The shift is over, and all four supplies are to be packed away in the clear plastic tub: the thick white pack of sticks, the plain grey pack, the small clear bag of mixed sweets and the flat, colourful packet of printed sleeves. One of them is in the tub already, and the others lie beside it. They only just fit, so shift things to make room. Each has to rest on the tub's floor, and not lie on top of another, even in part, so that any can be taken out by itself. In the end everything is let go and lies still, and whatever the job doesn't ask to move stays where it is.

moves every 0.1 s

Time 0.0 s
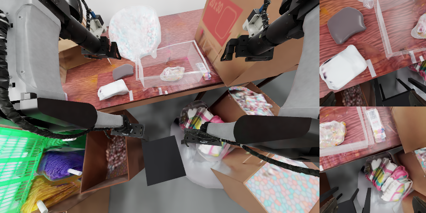C565 R571565336505588548600500490093 L436566351506588546599499488093

R497503514500497500494
R494505529500494500494
R492507542501492500500
R493501538503493499500
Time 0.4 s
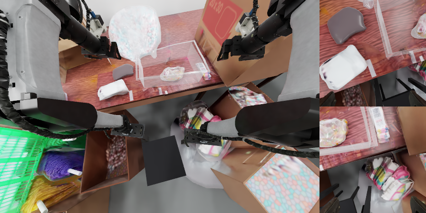C565 R570570343502590544600501495088 L436566351506588546599499488093

R491498538505493499500
R489496539506492499500
R486499546506491499500
R488500538505492499500
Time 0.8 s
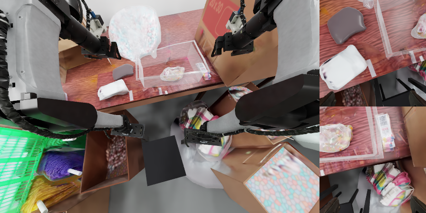C565 R567572354499590544600501502088 L436566351506588546599499488093

R486502537505492499500
R484501538506491499500
R480503544506490500500
R484502536506492500500
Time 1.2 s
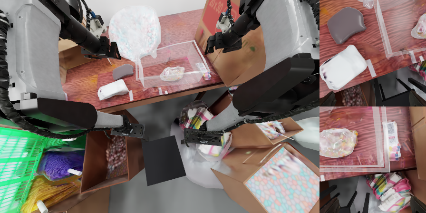C565 R562576364496590544600500509088 L436566351506588546599499488093

R482504535505492500500
R479504535506491500500
R474506541506490500500
R479505534505492501500
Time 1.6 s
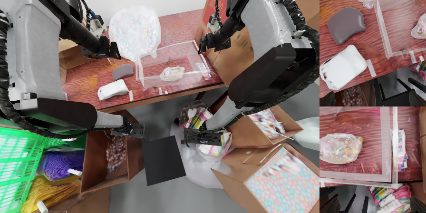C565 R557581373493589544599500516088 L436566351506588546599499488093

R478506533505492501500
R476506533506492501500
R470509537506490501500
R474507531505492501500
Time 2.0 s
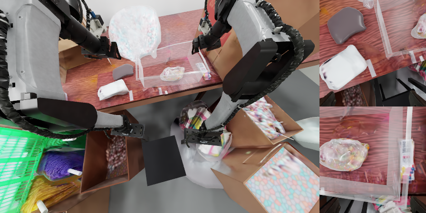C565 R550586381489589544597500523088 L436566351506588546599499488093

R474509530505492501500
R473509530505492501500
R468511533505490501500
R473509528505492501500
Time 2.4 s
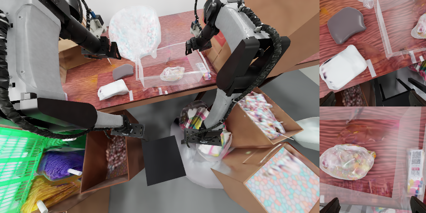C565 R543592389487589543595500530088 L436566351506588546599499488093

R472511526504492502500
R471512525505492502500
R465515529505491502500
R470512524504492502500
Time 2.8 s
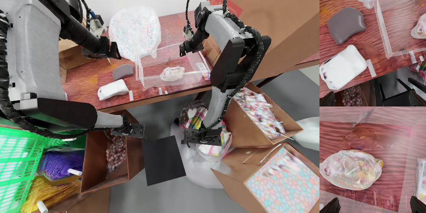C565 R535599394483589542593500536088 L436566351506588546599499488093

R469513523504492502500
R468513523505492502500
R463516524505491502500
R468513520505492502500
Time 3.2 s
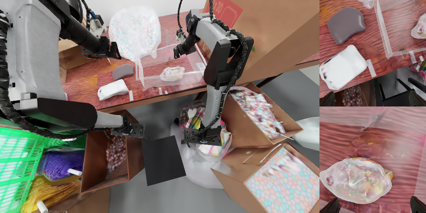C565 R527606399480589541591500542088 L436566351506588546599499488093

R467515519504492502500
R467515519504492502500
R464518520505491502500
R468516516504492502500
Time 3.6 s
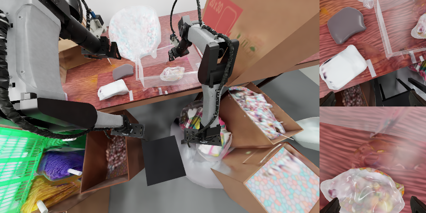C565 R519612403478589540588500548088 L436566351506588546599499488093

R471514513503493502500
R474509513504494502500
R476507513504494502500
R477507510504495502500
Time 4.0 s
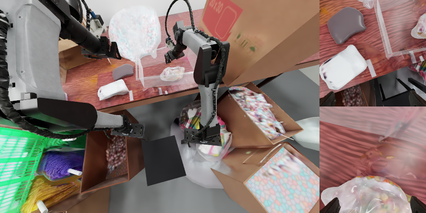C565 R513617405476589540586500551088 L436566351506588546599499488093

R479506509504495502500
R482505508503496502500
R484505508503496502500
R485506507502496502500
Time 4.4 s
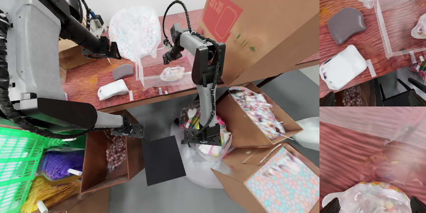C565 R510620406475588540585500553088 L436566351506588546599499488093

R485505507503496502500
R484503508503496502500
R485501507503496502500
R487501506503496502500
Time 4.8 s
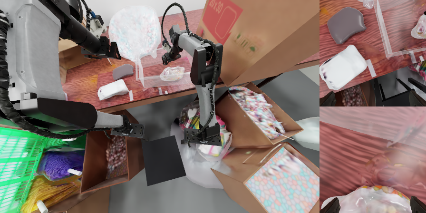C565 R508621407474588540584500554088 L436566351506588546599499488093

R489500505502497502500
R491498505502497502500
R491499505502497502500
R491499504502497502500
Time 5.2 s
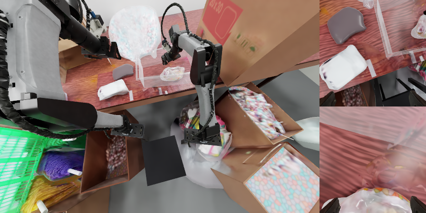C565 R507621407473588540583500555088 L436566351506588546599499488093

R492500503
R494500502
R497499502
R499498502
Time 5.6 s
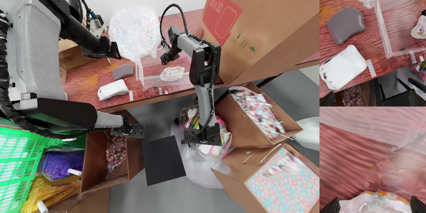C565 R505621408472587540582501557088 L436566351506588546599499488093

R501498501
hold
hold
hold
R501516498494500495500
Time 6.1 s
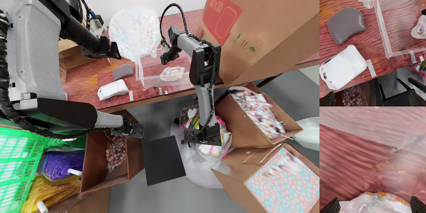C565 R505621408471587541582500557088 L436566351506588546599499488093

R500531496487500491500
R501531495487500491500
R504540486486500490500
R507542480486500491500
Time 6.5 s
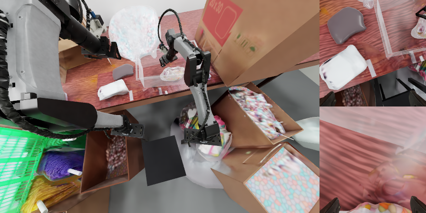C565 R504630410476591533582501558088 L436566351506588546599499488093

R507538487491501493500
R506538492495501495500
R510528491497501496500
R514516492499500497500
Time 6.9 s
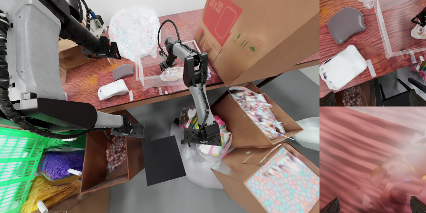C565 R504640408476593529581503558088 L436566351506588546599499488093

R523505489499500496500
R530504484498499495500
R536503481497498495500
R541503481496498495500
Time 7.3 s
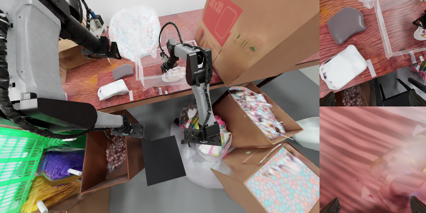C565 R507641405475592530580502561088 L436566351506588546599499488093

R543502483496498495500
R543502483497498495500
R541502483497498495500
R537501483497499495500
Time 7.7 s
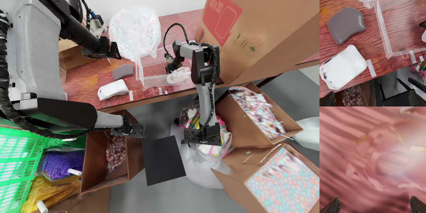C565 R515641402475592529578501563088 L436566351506588546599499488093

R533501485497499496500
R526501487497500496500
R524500487497500496500
R524500487496500496500
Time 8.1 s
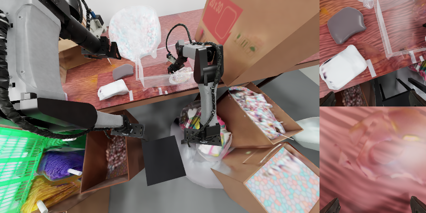C565 R518641401474592529576501565088 L436566351506588546599499488093

R525500486496501496500
R527500486496501496500
R528500485496501496500
R526500486496501496500
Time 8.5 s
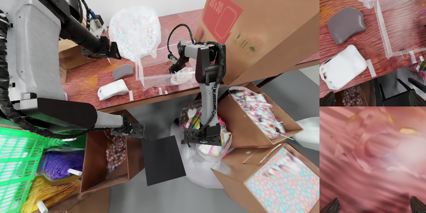C565 R521641400474592528576501565088 L436566351506588546599499488093

R522500487496501496500
R518500488496502496500
R517500488496502496500
R517500488496502496500
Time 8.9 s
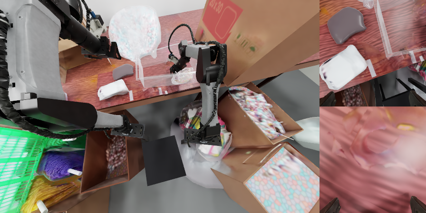C565 R523641400474592528575501566088 L436566351506588546599499488093

R517499488496502496500
R515500489497502496500
R511500492497502497500
R506500494498501498500
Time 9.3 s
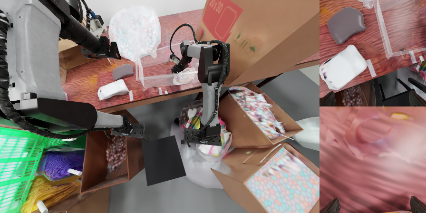C565 R526641399476593528576500565088 L436566351506588546599499488093

R503500495
R502500495
R501500496
R500500496
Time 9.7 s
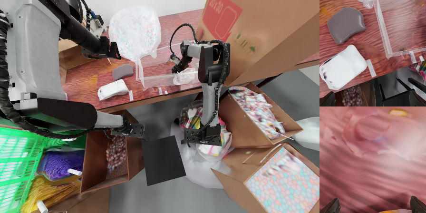C565 R527641398478594528576499564088 L436566351506588546599499488093

R499501497
R499501498
R499501498
R499501498
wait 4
R491493501500500500495
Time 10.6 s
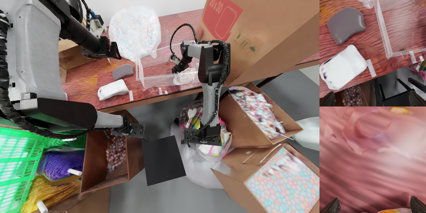C565 R527641398478594527576500564087 L436566351506588546599499488093

R483486502500500500495
R479466504
R478449506
R480433512506501502500
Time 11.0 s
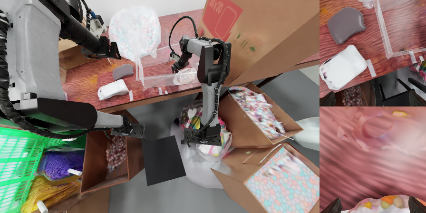C565 R525632396480595523577500564084 L436566351506588546599499488093

R483426517510501504500
R490424513511501504500
R494417512513501505500
R502419509514502506500
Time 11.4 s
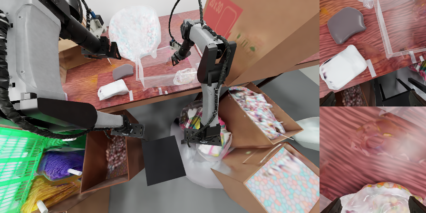C565 R525613398479594528577498564084 L436566351506588546599499488093

R509424506514503506500
R522437503512504507500
R532446504512505507500
R535459505511505507500
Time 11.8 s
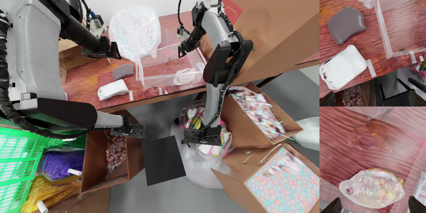C565 R535597395479592533581497558084 L436566351506588546599499488093

R533468506512504506500
R529476505511503506500
R528481506511502506500
R529480510514502506500
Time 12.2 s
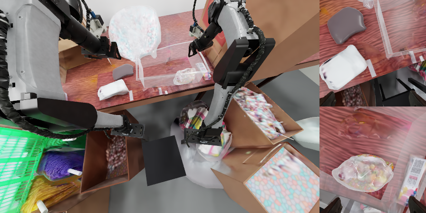C565 R550595389479592533586501552084 L436566351506588546599499488093

R531479510515502506500
R520479514515501504500
R519478514516501504500
R521479511516501503500
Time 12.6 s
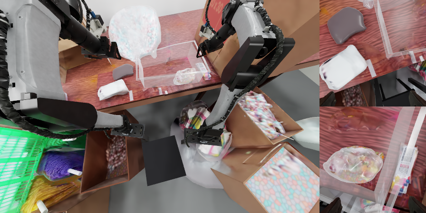C565 R561595385479591536589503546084 L436566351506588546599499488093

R527481506516502504500
R522479511516501503500
R523479510517502502500
R523481508517501502500
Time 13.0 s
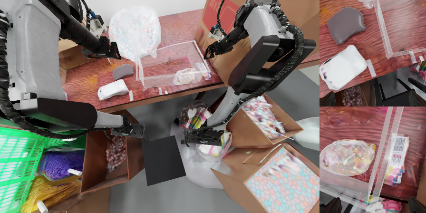C565 R571594380479590539591504541084 L436566351506588546599499488093

R527484502516502502500
R522481509516501501500
R523485509517502500500
R523490508517501500500
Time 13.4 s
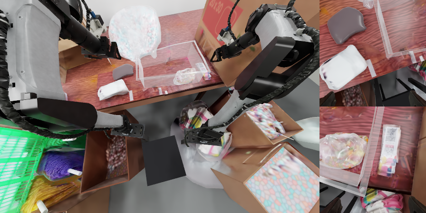C565 R579596373479588542593505536084 L436566351506588546599499488093

R522493505516501500500
R526498508517502499500
R526504511518502498500
R519503515517500498500
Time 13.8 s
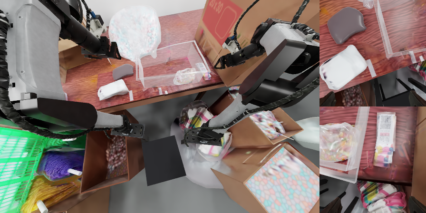C565 R586602366479587545595507530084 L436566351506588546599499488093

R517508520517499497500
R515511524518499497500
R513514524517499497500
R512517525516498496500
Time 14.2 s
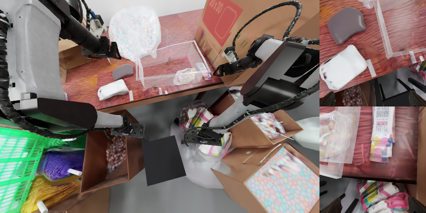C565 R589613363479586547596508528084 L436566351506588546599499488093

R510517528517498495500
R508521527516498495500
R508515527515498496500
R508511527515498496500
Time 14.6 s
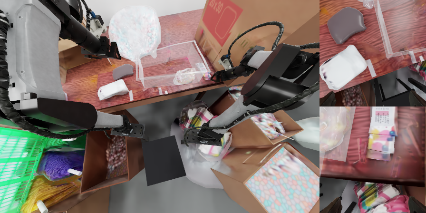C565 R589622363480585549596506528084 L436566351506588546599499488093

R508510527514498496500
R506513523512498497500
R505511523511498498500
R505507523511498498500
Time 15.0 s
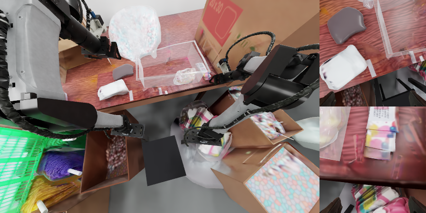C565 R589628362481584551596505528084 L436566351506588546599499488093

R505504523511498498500
R505503522511498498500
R505504522511498498500
R504504521510498498500
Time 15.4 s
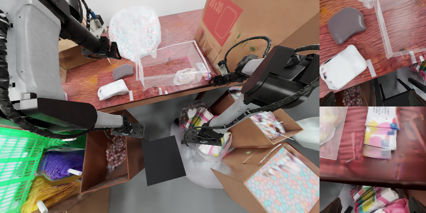C565 R590631362482584552596504528084 L436566351506588546599499488093

R504504521510498498500
R504501522510498498500
R504498522510498498500
R504496522510498498500
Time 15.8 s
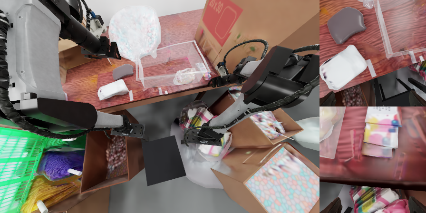C565 R589633362482583552596503528084 L436566351506588546599499488093

R504496522509498498500
R504495522509498499500
R504495522509498499500
R504494520509498498500
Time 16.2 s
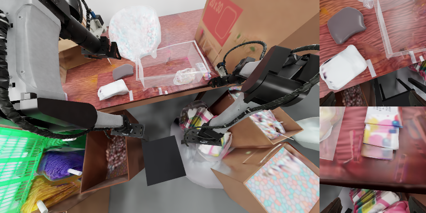C565 R589634363481582553596504529084 L436566351506588546599499488093

R504491518508498498500
R505490516507499497500
R504492511505499498500
R503496506
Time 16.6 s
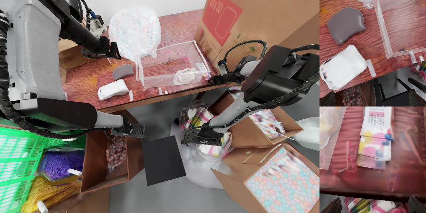C565 R591632367482579559596500529084 L436566351506588546599499488093

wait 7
R499501498
R499501498
R499501498
R500501498
R500501498
R499501499
hold
R499507512
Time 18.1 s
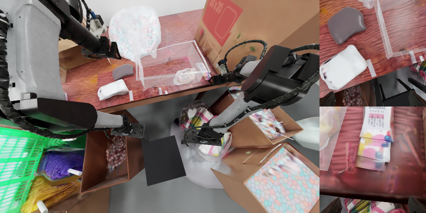C565 R591632367482579559595499530084 L436566351506588546599499488093

R499513524
R497517534
R497515536
R499508529502502499500
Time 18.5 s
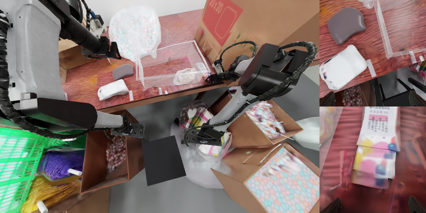C565 R589638375479580557595501532084 L436566351506588546599499488093

R500504525503503498500
R498503521502503498500
R496504518502503499500
R496504517502503499500
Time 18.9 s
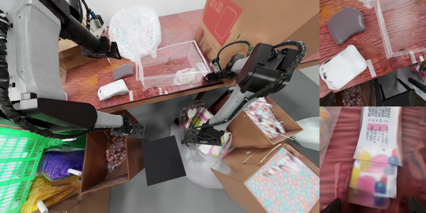C565 R588640380480579557595501532084 L436566351506588546599499488093

R498504515502503499500
R500503515502503499500
R501501513502502499500
R500501513502502498500
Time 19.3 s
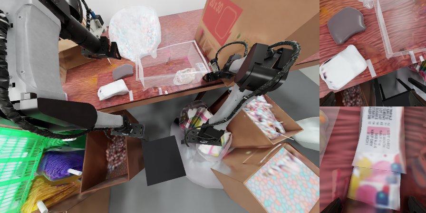C565 R587641382480579558595501531084 L436566351506588546599499488093

R500501513502502498500
R499503514
R500502512
R501500509
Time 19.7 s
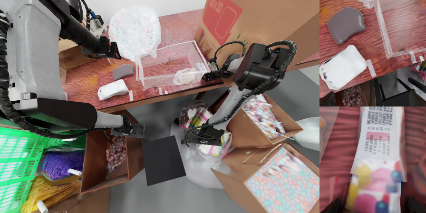C565 R586642385481579558595500531084 L436566351506588546599499488093

R501500506
R501500506
R501500506
R501500506
R501500505
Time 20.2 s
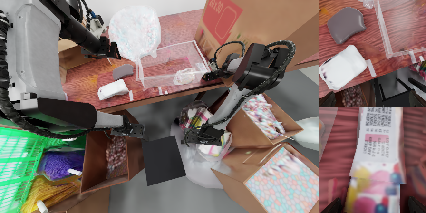C565 R586642386482579559595499530084 L436566351506588546599499488093

R501500503
R501500502
hold
hold
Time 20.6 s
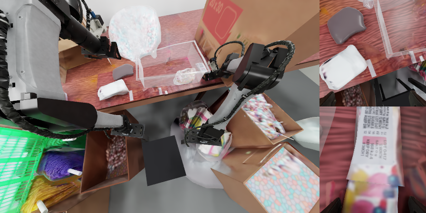C565 R587642386483579559596499529084 L436566351506588546599499488093

hold
hold
R500501499499500500460
R500501499499500500460
R500501499499500500460
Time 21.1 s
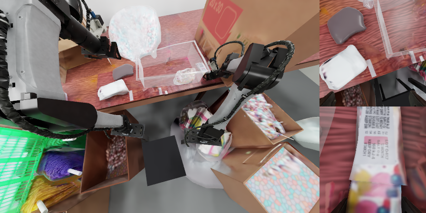C565 R587642387483579559596499529065 L436566351506588546599499488093

R500501499499500501460
R500501499499500501460
hold
R499501498
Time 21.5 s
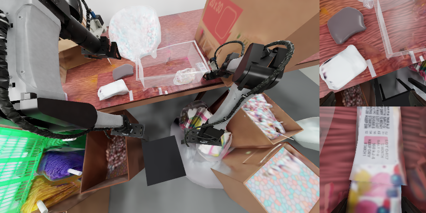C565 R587642387483579559596499529065 L436566351506588546599500488093

R499501498
R499501498
R499501498
R499501498
R499501498
R499501498
R499501498
R499500498
R499500498
R499501498
R499501498
R499501498
R499501498
R499501498
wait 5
R502483499
R503466499
R505447501
